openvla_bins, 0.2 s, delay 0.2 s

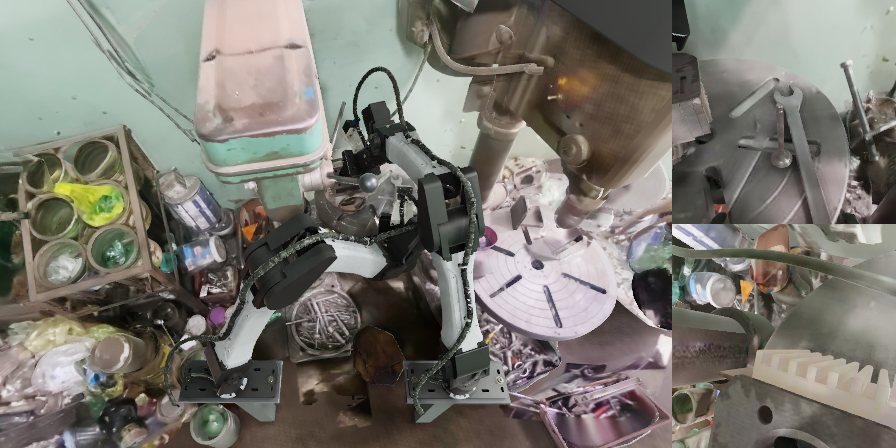R 18 -130 1006, -55 23 80, 80 -11 58, 0. L 154 -30 948, 9 -57 82, 100 6 -6, 49. Camera 817, -3 -56 -83

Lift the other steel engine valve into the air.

136 113 115 135 129 128 27 130 119 141 128 128 128 136
